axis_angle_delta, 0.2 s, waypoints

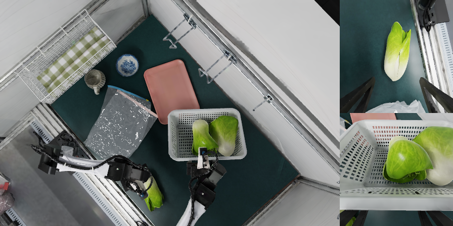R 446 -155 158, 30 37 -88, 76 -65 -1, 88. L 176 -37 129, -10 -47 -88, -98 18 1, 93. Camera 420 9 1398, 6 8 -100, 74 -67 -1

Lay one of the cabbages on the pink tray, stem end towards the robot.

right position: -0.5 -0.7 -0.9; rotation: 0.82 -0.58 0.02 2.5
left position: 0.3 -1.7 -2.6; rotation: 0.00 -0.05 -1.00 6.6; gripper: 9.3
